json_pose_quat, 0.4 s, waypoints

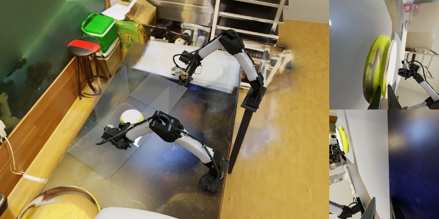R 446 -151 20, 14 81 -57, -9 -57 -82, 20. L 535 286 42, 39 -86 -34, 14 -31 94, 8. Camera -124 1014 1245, 34 -57 -75, -86 -51 0
{"right": {"position": [0.446, -0.151, 0.020], "rotation": [0.459, -0.885, 0.070, -0.042], "gripper": 0.020}, "left": {"position": [0.535, 0.286, 0.042], "rotation": [0.561, 0.800, 0.172, 0.124], "gripper": 0.008}}

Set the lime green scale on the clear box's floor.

{"left": {"position": [0.534, 0.286, 0.038], "rotation": [0.552, 0.805, 0.180, 0.120], "gripper": 0.000}}
